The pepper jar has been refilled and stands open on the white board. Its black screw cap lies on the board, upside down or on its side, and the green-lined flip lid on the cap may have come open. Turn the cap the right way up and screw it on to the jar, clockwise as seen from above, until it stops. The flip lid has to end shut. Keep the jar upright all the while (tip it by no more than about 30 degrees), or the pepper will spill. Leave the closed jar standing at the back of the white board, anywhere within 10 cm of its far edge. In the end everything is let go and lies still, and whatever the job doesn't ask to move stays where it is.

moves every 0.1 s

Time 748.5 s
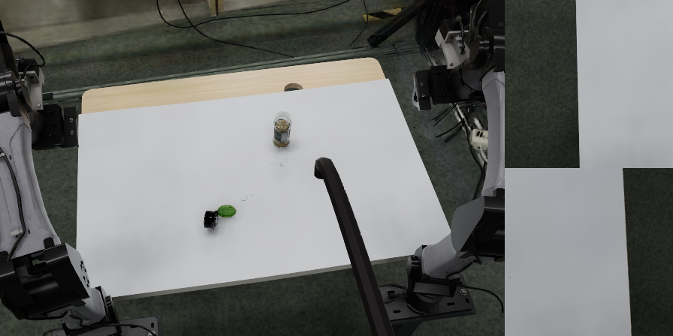C556 R590691417495589546599499511092 L414692395493590544599501512092

L506503503500508502488
L511506506501517504488
L524518508500531506493
L537525508499542507500
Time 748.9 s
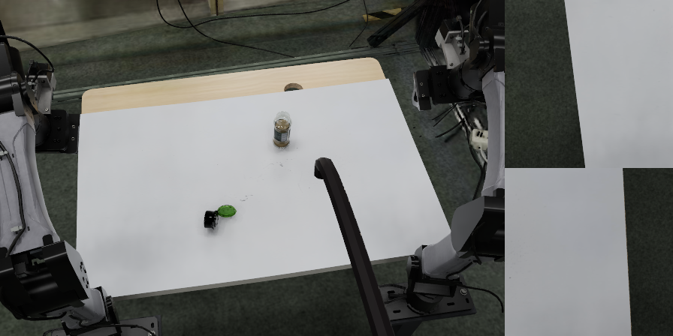C556 R590691417495589546599499511092 L417697396497591541600505497080

L552534506499552508500
L559537505500559508500
L563539503501561507500
L562540503501562505500
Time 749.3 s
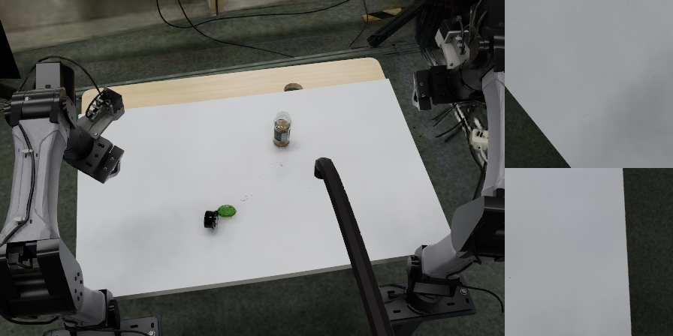C556 R590691417495589546599499511092 L435713396512594531582508444080

L563541501502562503500
L563545500501562502500
L563549498500561501500
L563551496499561500500
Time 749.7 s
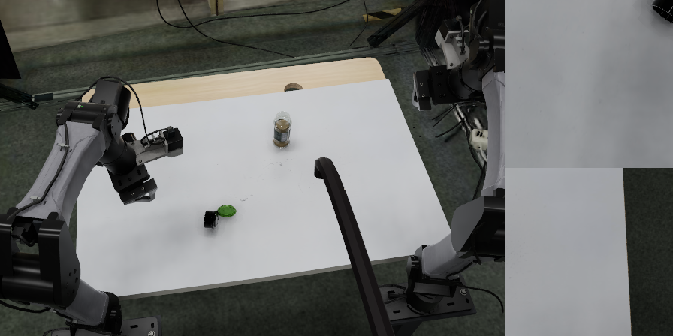C556 R590691417495589546599499511092 L454729394523596516534508406080

L557546493498554499500
L551542491497548498500
L535530488495533498500
L523522486493521498500
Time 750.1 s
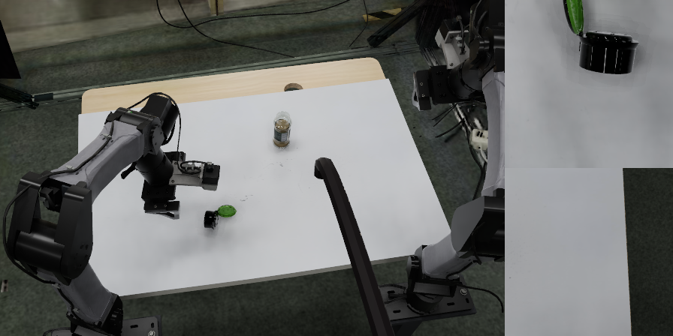C556 R590691417495589546599499511092 L467742393525597503491505400080

L512511488494511498500
L508505489495506498500
L506502490495504498500
L505502489495504498500
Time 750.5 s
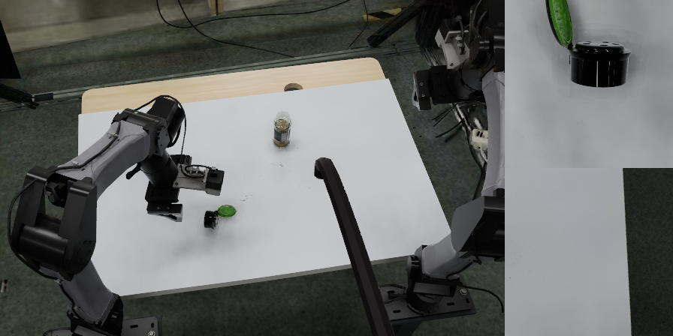C556 R590691417495589546599499511092 L469743393525597501487504401080

L505502490495503498500
L505502490495503498500
L504502490495503498500
L502501491496502499500
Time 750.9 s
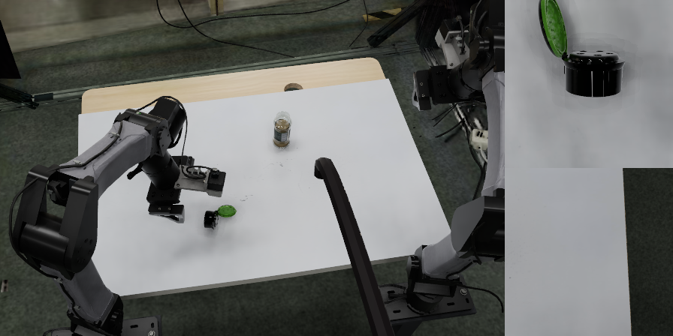C556 R590691417495589546599499511092 L470744392527596499485503401080

L500500492497501500500
L499500493
L498500495
L498500497
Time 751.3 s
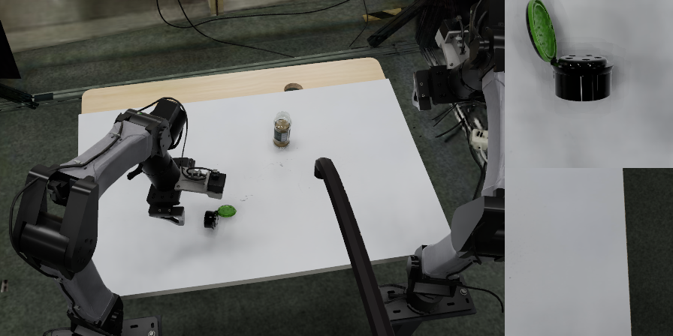C556 R590691417495589546599499511092 L470744390527596496484501401080

L498500498
hold
hold
hold
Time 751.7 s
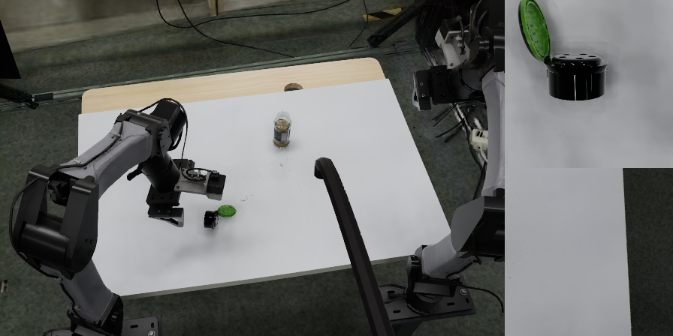C556 R590691417495589546599499511092 L470744390526596496484500401080

hold
L508502506502500496495
L516504511504500492495
L524513513504501489500
L531521516504502487500
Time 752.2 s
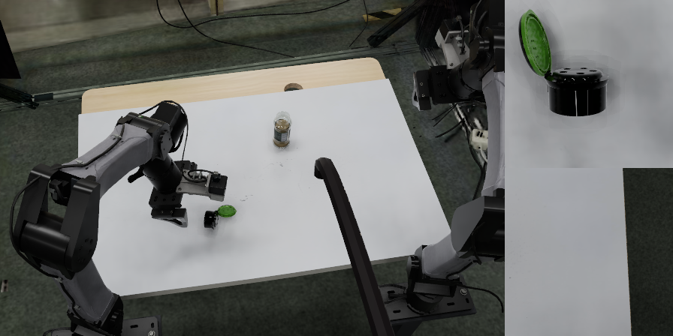C556 R590691417495589546599499511092 L473746390531595495483501402076

L529527515503501489500
L525528514503500492500
L520525512504499495500
L517524511504498497500
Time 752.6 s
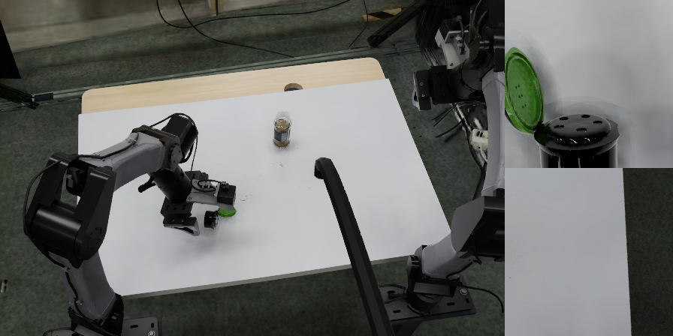C556 R590691417495589546599499511092 L478755389535593492479500402076

L512519507502498498500
L508515503501498499500
L506508505
L506504506502498499500
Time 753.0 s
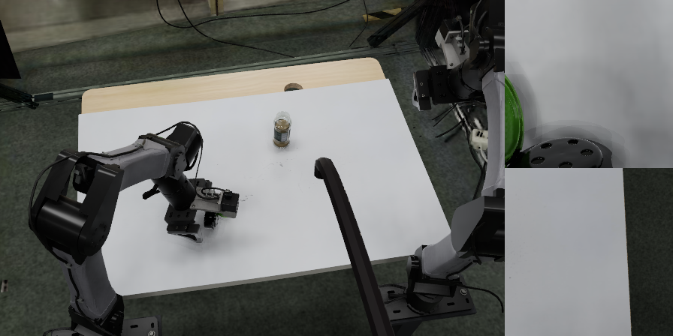C556 R590691417495589546599499511092 L479760388535593491479499402076

L506502508502497498500
L505502509502497498500
L505502508502497498500
L505502508502497499500
L504502506
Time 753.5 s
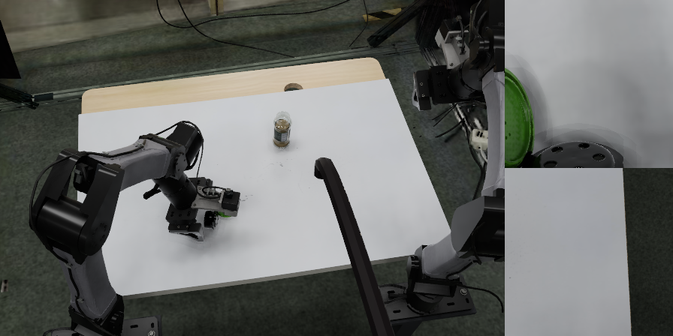C556 R590691417495589546599499511092 L480760389535593493480500402076

L503501504
L502500503
L501500502
hold
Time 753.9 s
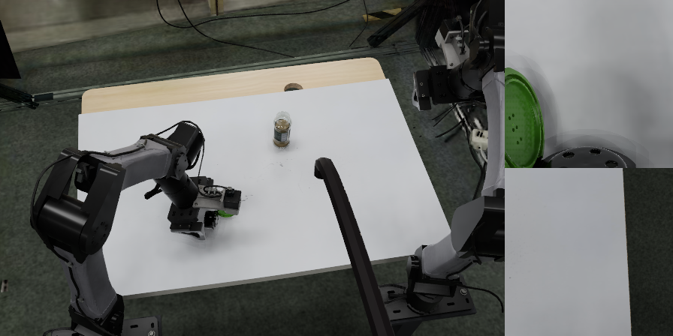C556 R590691417495589546599499511092 L480760390536593494481501402076

hold
hold
hold
L500499500500501500460
L500499500500501500460
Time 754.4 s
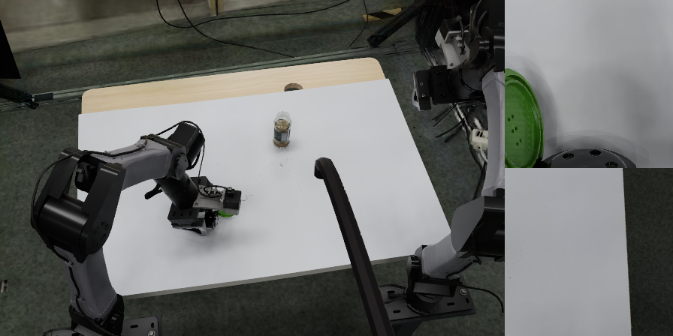C556 R590691417495589546599499511092 L480760390536593494481501402047

L500499500500501500460
L500499500500501500462
L500499500500501500463
L500499500500500500463
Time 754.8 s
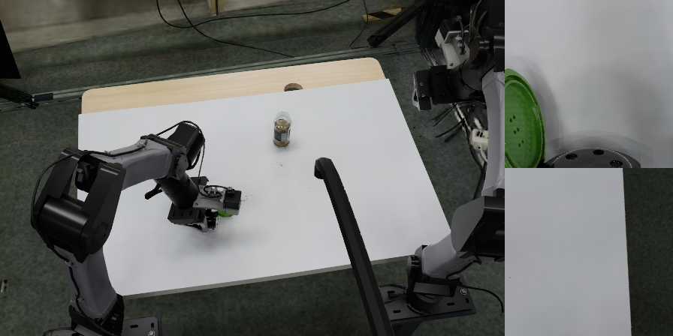C556 R590691417495589546599499511092 L480760390536593494481501402037

L500499500500500500463
R492499501502500502460 L500494498498500500490
R484497503503500505460 L499489495497499500490
R463497500505496508460 L505475504503496495490
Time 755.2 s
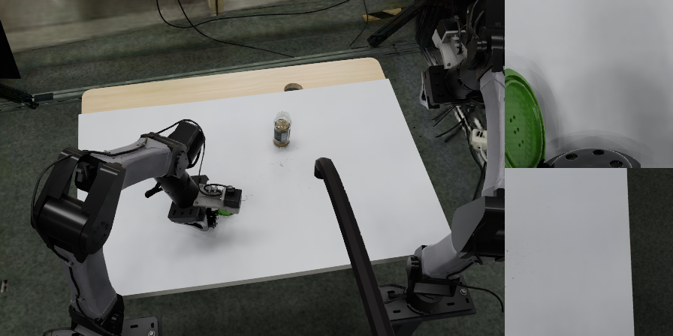C556 R587692418494588546599500513048 L480759390536593493481500402037

R446495497506493511460 L511463512509494491490
R427494491507489515468 L518445522520491482490
R418490488507487517488 L524430532530488475490
R413490485506485519500 L527424533536487468490
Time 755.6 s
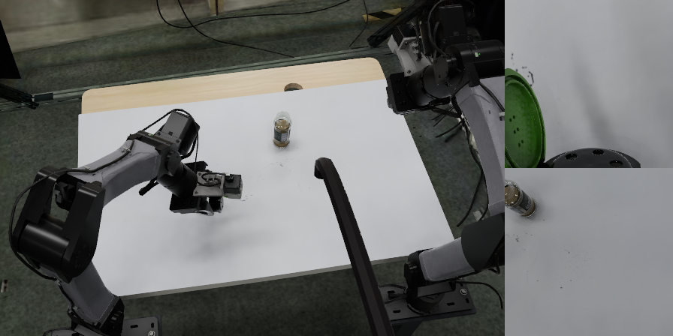C556 R565692415477586547595509530012 L484746395549587512490519402037

R411490484504484520500 L526425531538487465490
R411491482501483520500 L524427526537489463490
R411490480500483520500 L523423525538491462490
R411492479497482519500 L521420521537494462490
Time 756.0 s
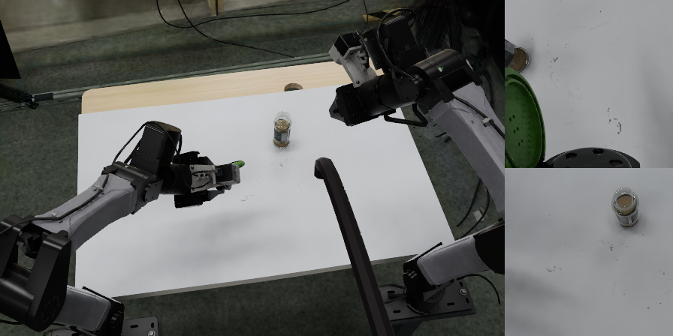C556 R537690407455580540583522551012 L490731399568561541510548413037

R411497478495481517500 L519417518537496462490
R420499479494482515500 L515426514533498467490
R428497479494483513500 L511436509529498472490
R449495485496488509500 L506454505521498480490
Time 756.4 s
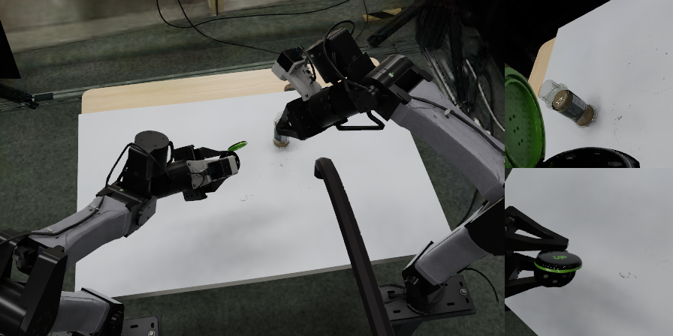C556 R515694400442578524569533564012 L494720402578532553525562425037

R464494490498491506500 L503469502515499487490
R479489495500496506500 L500475502511499491490
R487486497501498506500 L500478502509499493490
R490486498501499506500 L499481501507498494490
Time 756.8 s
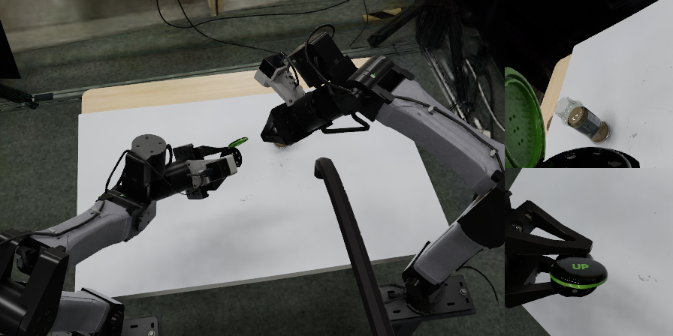C556 R510696398441578520566534567012 L494717403580525554528564429037

R491486499500499506500 L498483501507498495490
R491486499500499506500 L498483501506498495490
R491486499500499506500 L498483501506498495490
R492489499501499505500 L498483501506498495490
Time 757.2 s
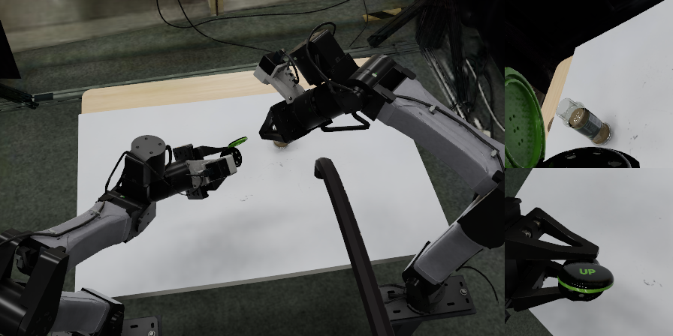C556 R509693398438576520565536567012 L494717402580524555529564429037

R494493499500499503500 L499484502506498496490
R497497499 L499488502505498497490
L499493502503499499490
L499498502
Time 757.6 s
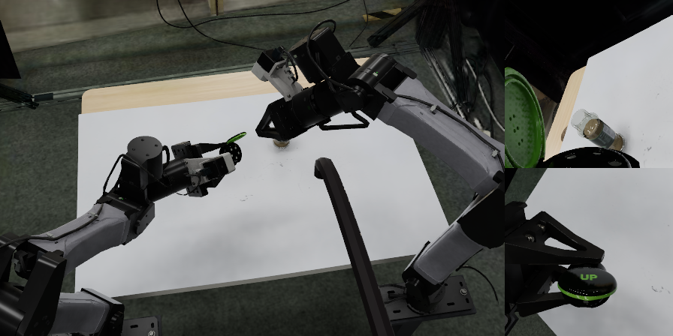C556 R508692398436574519564537567012 L494713403581518556532567432037

R500502500
R501502500
hold
hold
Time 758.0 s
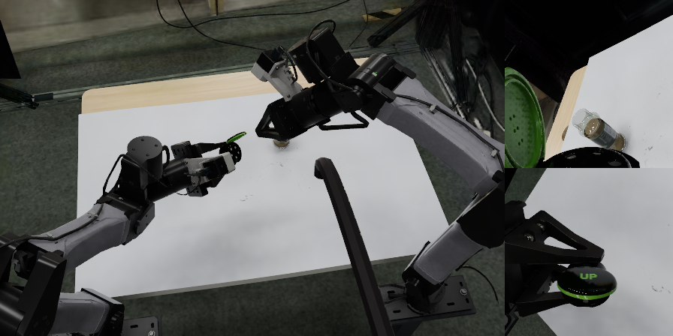C556 R507692398436575519564537567012 L494713403580518557532567433037

hold
R501506496495496495500
R502511492491493490500
R493511501487491486500
R488511508484490483500
